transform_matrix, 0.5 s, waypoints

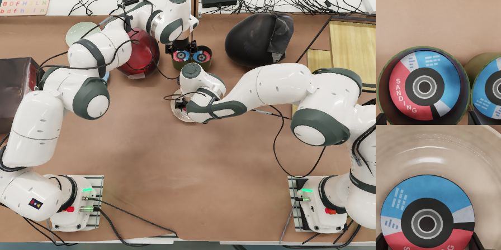R 397 25 4, 0 0 -100, 4 -100 0, 89. L 644 67 94, 4 -1 -100, 1 -100 1, 88. Camera -37 23 1038, 32 1 -95, 0 -100 -2
right matrix: 0.999 0.044 0.004 0.397 0.044 -0.999 0.001 0.025 0.004 -0.001 -1.000 0.004; gripper: 0.089
left matrix: 0.999 0.014 0.037 0.644 0.014 -1.000 -0.010 0.067 0.037 0.011 -0.999 0.094; gripper: 0.088

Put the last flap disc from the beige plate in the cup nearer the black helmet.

right matrix: 0.999 0.042 0.002 0.398 0.042 -0.999 0.004 0.025 0.003 -0.003 -1.000 0.004; gripper: 0.070
left matrix: 0.999 0.018 0.033 0.608 0.018 -1.000 0.002 0.115 0.033 -0.002 -0.999 0.164; gripper: 0.089
